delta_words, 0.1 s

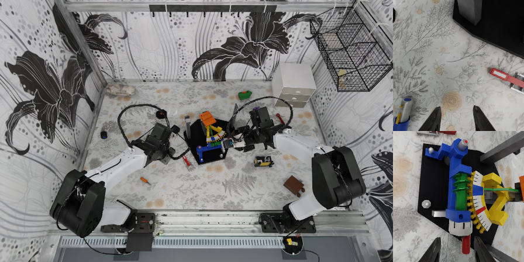R 146 810 436, -59 77 26, -24 -47 85, 40. L -136 826 400, 12 89 44, 81 16 -56, 36. Camera 903, -1 86 52, 100 1 0

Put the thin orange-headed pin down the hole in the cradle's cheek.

R right 6 up 9 cw 1 close 1 L left 35 down 8 near 18 tipnear 12 ccw 19 tipright 5 close 4
